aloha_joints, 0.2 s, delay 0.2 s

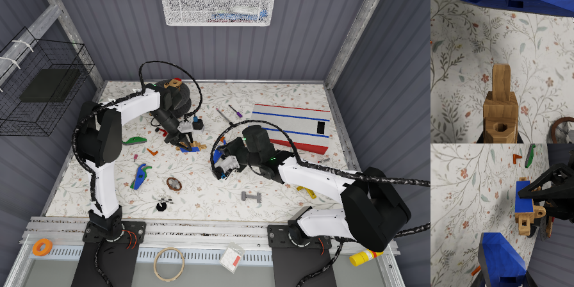R joints 39 70 32 4 -15 -91, 248 -48 122, 45 70 -55, 42 38 82, 33. L joints -23 115 89 -69 40 80, 289 68 92, -31 -55 -77, -95 25 21, 22. Camera -189 -47 818, 56 3 -83, 3 -100 -1
[-0.399, 2.014, 1.550, -1.210, 0.691, 1.399, 0.23, 0.683, 1.222, 0.554, 0.064, -0.264, -1.597, 0.35]

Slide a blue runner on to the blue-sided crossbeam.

[-0.408, 2.020, 1.559, -1.198, 0.747, 1.507, 0.00, 0.731, 1.257, 0.549, 0.215, -0.218, -1.672, 0.00]
